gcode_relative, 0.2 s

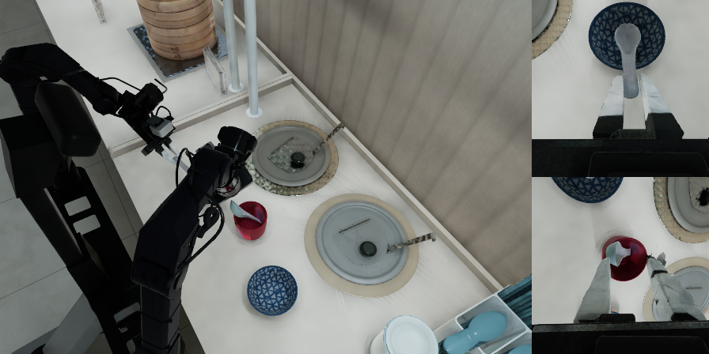R 325 -123 180, 26 30 -92, 97 -9 24, 35. L 276 97 109, 25 -76 -60, -95 -32 0, 17. Camera 113 -559 920, 33 47 -82, 81 -59 -1

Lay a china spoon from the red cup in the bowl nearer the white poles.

T1 G91 G1 X0.3 Y-2.0 Z-4.6 A-3.2 B3.8 C-6.5 S34.3
T2 G91 G1 X0.2 Y-1.2 Z-9.1 A0.6 B-0.7 C-0.2 S0.0
